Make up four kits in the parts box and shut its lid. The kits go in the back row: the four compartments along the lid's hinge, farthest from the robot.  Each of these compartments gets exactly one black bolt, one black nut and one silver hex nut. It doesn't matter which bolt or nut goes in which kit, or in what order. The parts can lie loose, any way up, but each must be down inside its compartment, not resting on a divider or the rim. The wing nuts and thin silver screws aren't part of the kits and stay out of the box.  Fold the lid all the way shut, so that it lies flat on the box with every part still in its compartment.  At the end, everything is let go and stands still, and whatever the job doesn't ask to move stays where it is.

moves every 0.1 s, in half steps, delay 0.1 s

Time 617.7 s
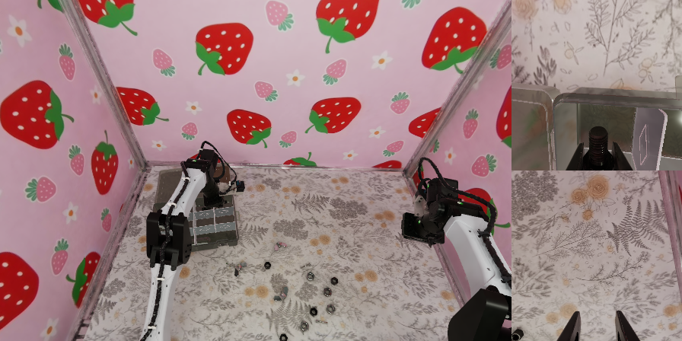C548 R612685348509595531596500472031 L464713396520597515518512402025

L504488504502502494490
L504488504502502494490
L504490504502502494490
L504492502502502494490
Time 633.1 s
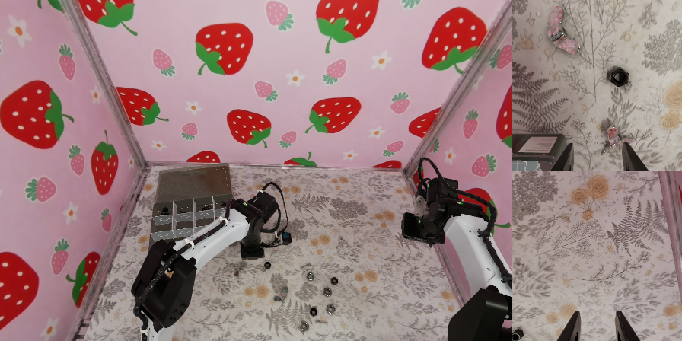C548 R612685348509595531596500472031 L497705342506599508506508400043

L556554490494488500500
L536556502494490502500
L520554507494492502500
L514548507494494502500
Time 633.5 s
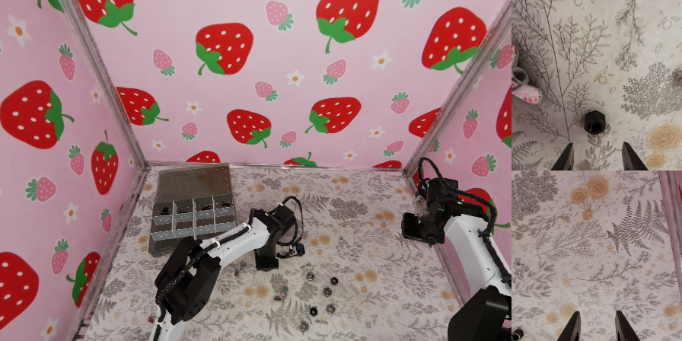C548 R612685348509595531596500472031 L505715338502600502508502400043

L512532507
L512518509500496498500
L510506508
L510500508
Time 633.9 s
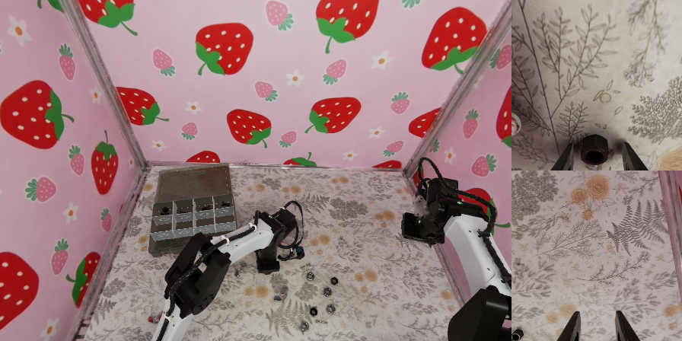C548 R612685348509595531596500472031 L506721338500600499509499400043

L510500506
L510500506
L508500506
L508500506
L508500506
L506500504
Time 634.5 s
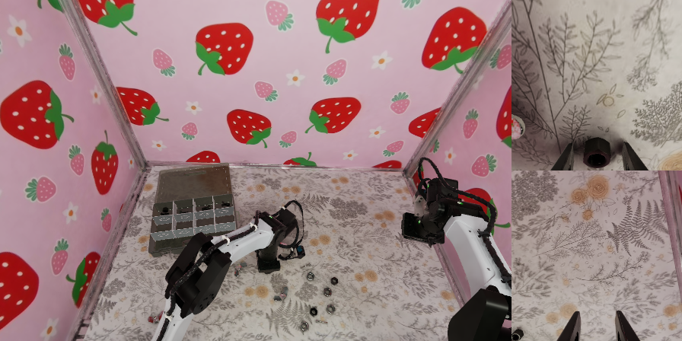C548 R612685348509595531596500472031 L506721339501600499510499400043

L504500502
hold
hold
hold
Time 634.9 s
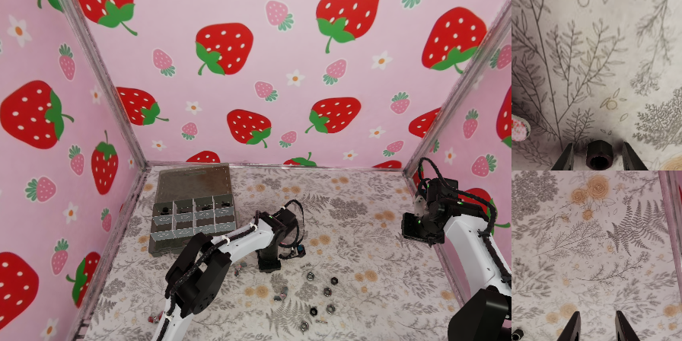C548 R612685348509595531596500472031 L507721339502600500511500401043

hold
L498500500500500502460
L498500500500500502460
L498500500500500502478
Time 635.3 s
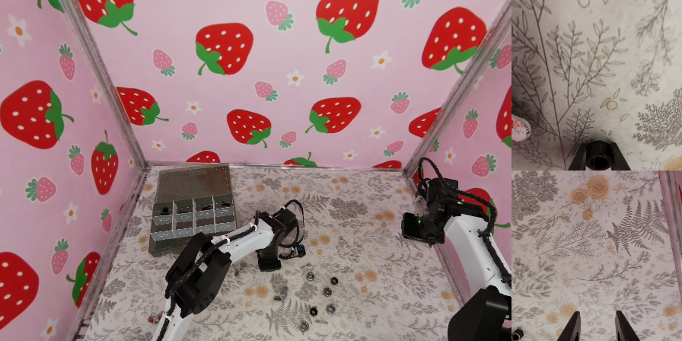C548 R612685348509595531596500472031 L507721339502600500511500401021

L498500498500500502480
L498500498500500502480
L498500498500500502480
L502454504510500492490
L508410510517500483490
L506374510525500477490
L502348506529500473490
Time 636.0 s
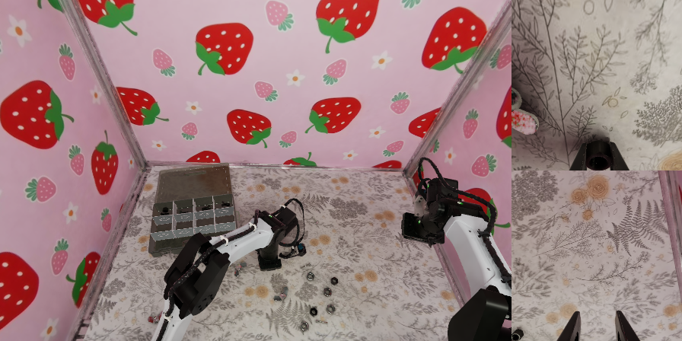C548 R612685348509595531596500472031 L508718340504600503511502401020

L482356505527492475490
L462376508521484477490
L431416525511466483490
L406442546503450486490
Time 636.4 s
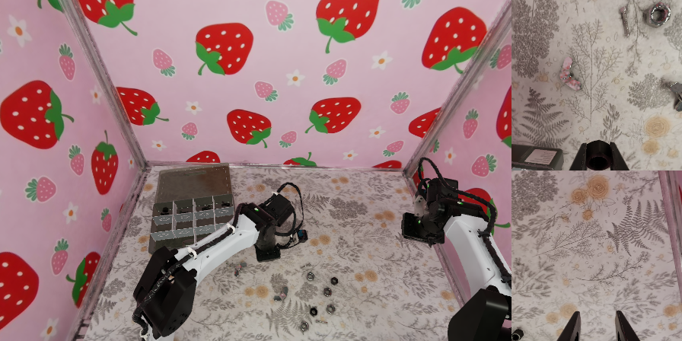C548 R612685348509595531596500472031 L507696342517597517515514402020

L379492569492430492490
L363532578480416497490
L357530582480410493490
L358522586481406489490
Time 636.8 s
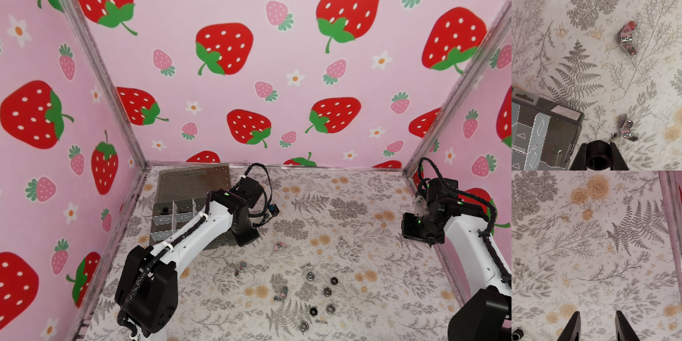C548 R612685348509595531596500472031 L487694354513597520550511414020

L362496592489406486490
L366476598497406484490
L368474596497408484490
L366482590495410484490
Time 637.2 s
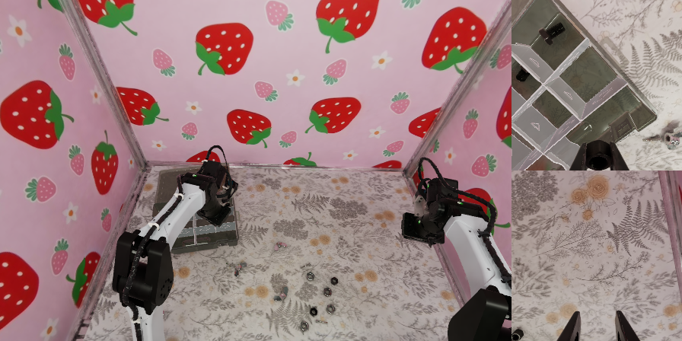C548 R612685348509595531596500472031 L463695370508598520586503449020

L368490584493414484490
L369494578493418484490
L391502563493432486490
L410510548491444488490
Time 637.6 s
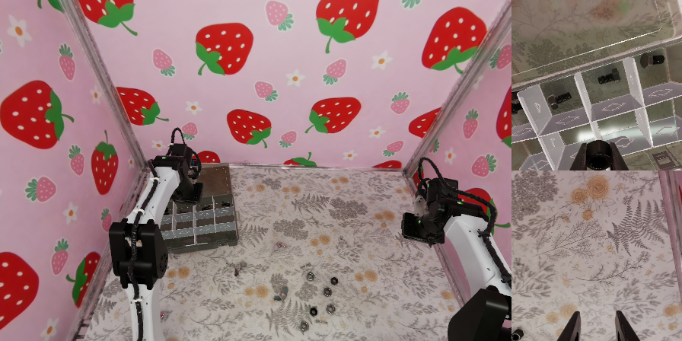C548 R612685348509595531596500472031 L440694386505597522600497491020

L445532524486462491490
L470550511484474493490
L490572496478486495490
L498584492478492497490
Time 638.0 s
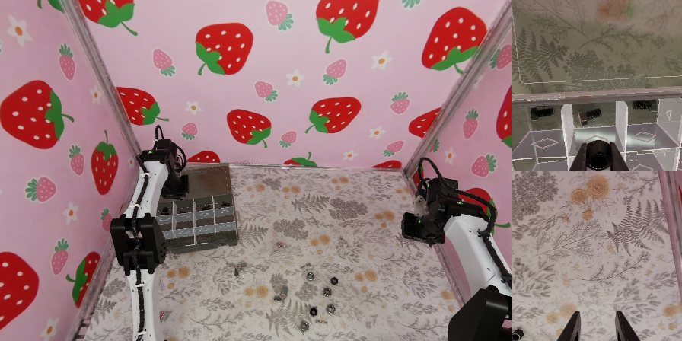C548 R612685348509595531596500472031 L430700392504598518599494512020

L498578494482496497490
L498568496484498499490
L496544498490498498490
L498528502
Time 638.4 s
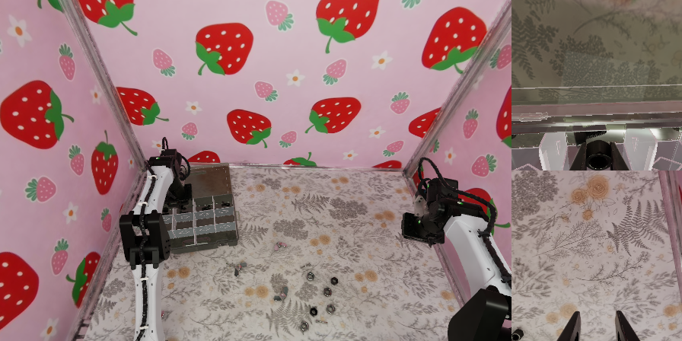C548 R612685348509595531596500472031 L430713392505600507599494515020

L496510498
hold
L496502498
hold
L498502496
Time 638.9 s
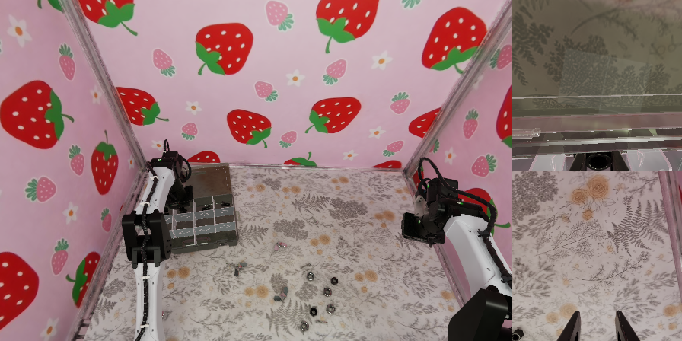C548 R612685348509595531596500472031 L431715392505600506599494515020

hold
hold
L498496494
L498494494
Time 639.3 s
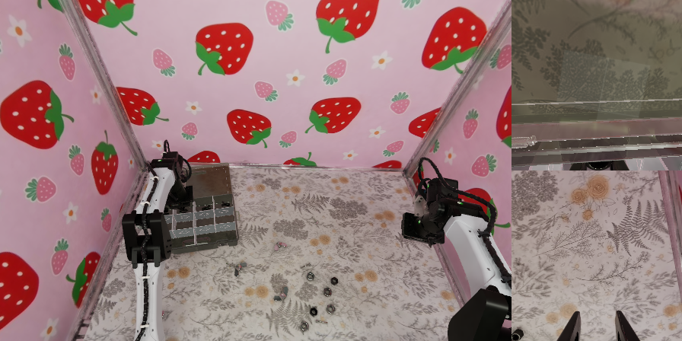C548 R612685348509595531596500472031 L431716392506600506599493515020

L496488500
L496486504
L496486504
L496486506
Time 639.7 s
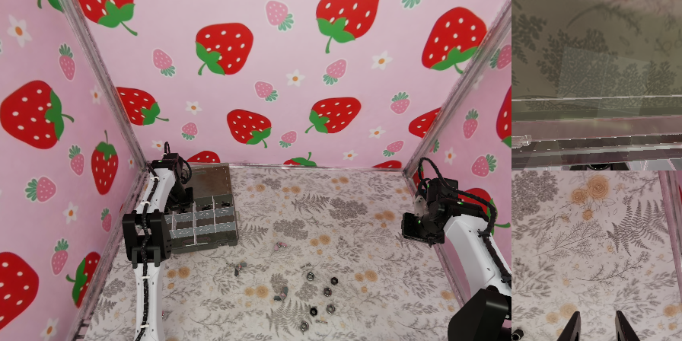C548 R612685348509595531596500472031 L431717391506600504599493515020

L496488506
L496488506
L498490504
L498492504
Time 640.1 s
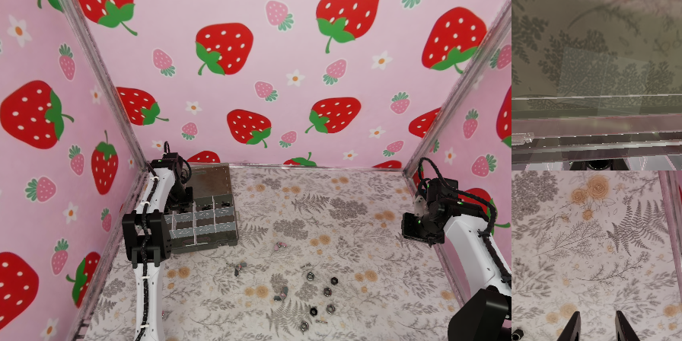C548 R612685348509595531596500472031 L431716391506600505599493516020

L500492504
L500492504
L500494504
hold
hold
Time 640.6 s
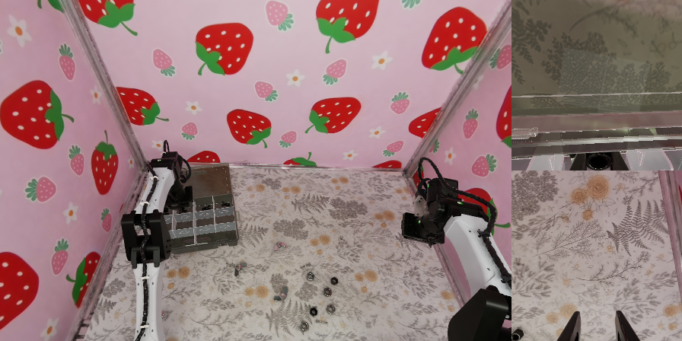C548 R612685348509595531596500472031 L431715391506600506599493516020

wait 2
L500502500498500500514
L500502500498500500507
L500504500498500500506
L500516492
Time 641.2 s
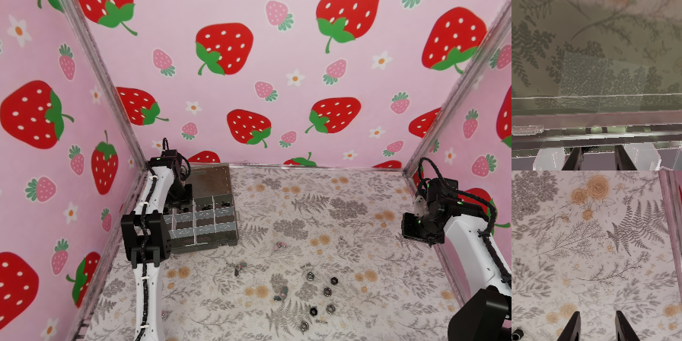C548 R612685348509595531596500472031 L431713393506599508599493515029

L502518490494500500500
L502518492494500500500
L500518492494500500500
L500464498506500500500
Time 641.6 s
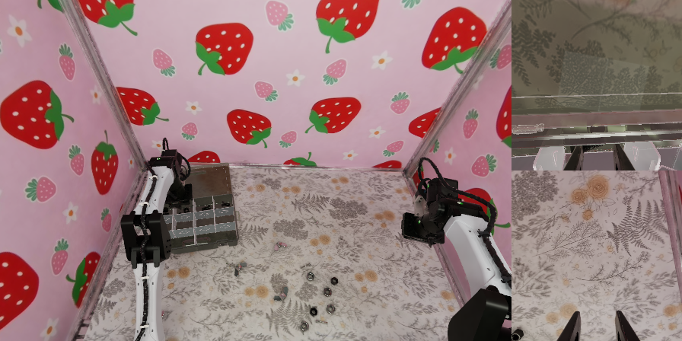C548 R612685348509595531596500472031 L431713392506600508599493515027

L500412504520500501500
L500376502528500501500
L498342504536500502500
L510342498538500500500
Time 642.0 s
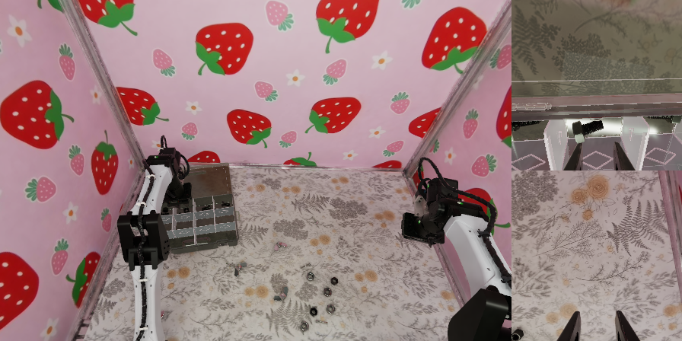C548 R612685348509595531596500472031 L431706391505599511599493515027

L519364485532500501500
L546418464520502499500
L570454455514502497500
L607486437508506496510
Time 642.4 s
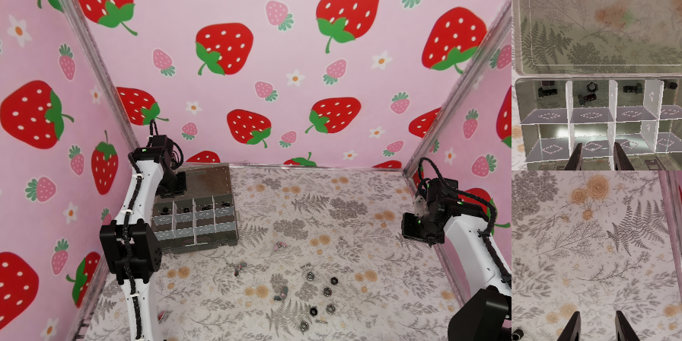C548 R612685348509595531596500472031 L433687386505597523599492515027

L629496430508506496510
L637498424510508496506
L639496424510506496500
L635494424510508494500
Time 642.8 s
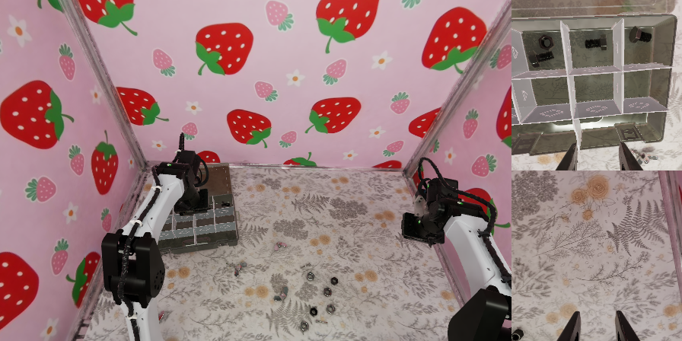C548 R612685348509595531596500472031 L453690369507598518599491509037

L635496422510508494500
L635500418508510494500
L636502414506512494500
L636524414500512496500
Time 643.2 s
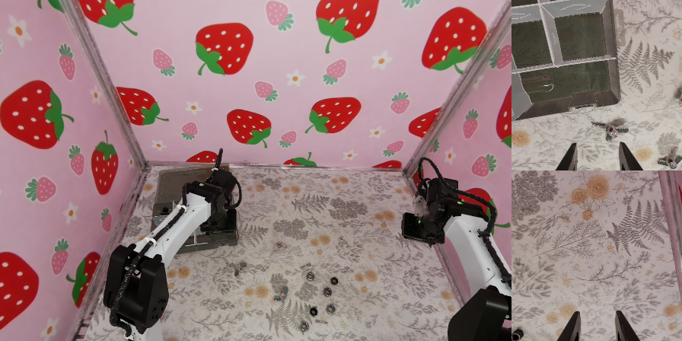C548 R612685348509595531596500472031 L475692353509598515600491499037

L636546410494512500500
L634544408494512500500
L636538406494512500500
L634532404496512498500
